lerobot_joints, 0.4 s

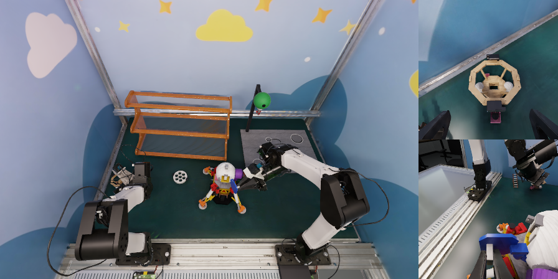R joints 20 95 65 -66 -70 -98, 200 -60 185, -36 87 -34, 92 38 0, 6. L joints 3 78 26 -2 -43 -38, 270 434 72, 40 70 -59, 84 -53 -7, 92. Camera -138 74 882, 64 -2 -77, 0 -100 2
{"right_j1.pos": 20.1, "right_j2.pos": 95.1, "right_j3.pos": 65.2, "right_j4.pos": -65.5, "right_j5.pos": -70.2, "right_j6.pos": -97.5, "right_grip.pos": 7, "left_j1.pos": 3.1, "left_j2.pos": 78.2, "left_j3.pos": 26.0, "left_j4.pos": -1.8, "left_j5.pos": -43.0, "left_j6.pos": -38.1, "left_grip.pos": 99}

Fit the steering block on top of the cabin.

{"right_j1.pos": 20.1, "right_j2.pos": 95.1, "right_j3.pos": 65.2, "right_j4.pos": -65.5, "right_j5.pos": -70.2, "right_j6.pos": -97.5, "right_grip.pos": 0, "left_j1.pos": 6.9, "left_j2.pos": 82.6, "left_j3.pos": 27.7, "left_j4.pos": 4.8, "left_j5.pos": -40.3, "left_j6.pos": -34.3, "left_grip.pos": 100}
